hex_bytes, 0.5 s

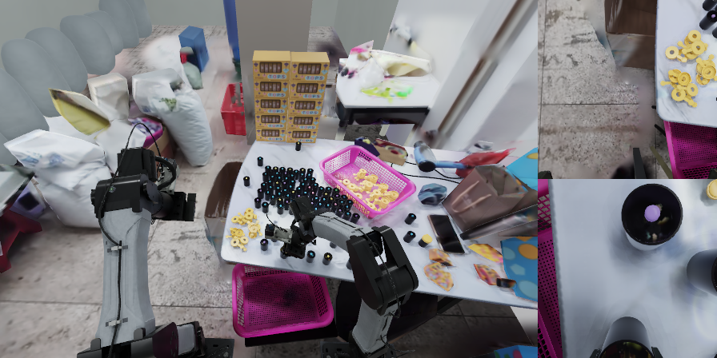R 59 808 399, -41 91 5, 22 5 97, 27. L -246 529 379, 1 87 50, 100 0 -2, 92. Camera 846, 0 74 68, 100 0 0

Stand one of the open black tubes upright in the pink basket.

8E154479A93E7F5517D1D800800800800800800000
